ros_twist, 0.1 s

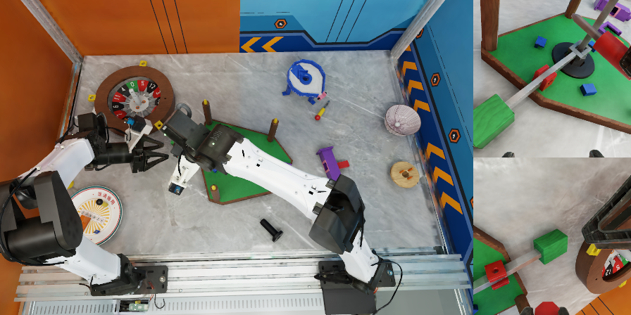R 322 143 145, 36 37 -85, 29 83 48, 14. L 341 222 102, 22 -87 -44, -87 -38 32, 46. Camera 33 21 837, 36 -1 -93, -3 -100 0

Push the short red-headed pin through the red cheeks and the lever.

right_twist: {linear: {x: -0.042, y: -0.050, z: -0.240}, angular: {x: -0.59, y: 0.33, z: 0.05}}
right_gripper: {position: 0.000}
left_twist: {linear: {x: 0.000, y: 0.000, z: 0.000}, angular: {x: 0.00, y: 0.00, z: 0.00}}
left_gripper: {position: 0.046}
